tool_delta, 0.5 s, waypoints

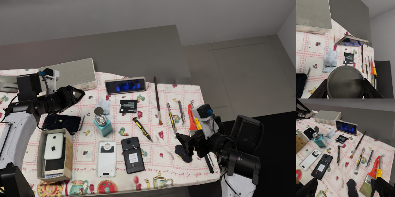R 131 732 289, -56 54 63, 80 14 59, 94. L -252 789 433, 52 65 56, 75 -66 6, 55. Camera 958, 0 88 47, 100 0 0

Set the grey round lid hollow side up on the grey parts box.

R484567464470469518501 L561428516542503518494
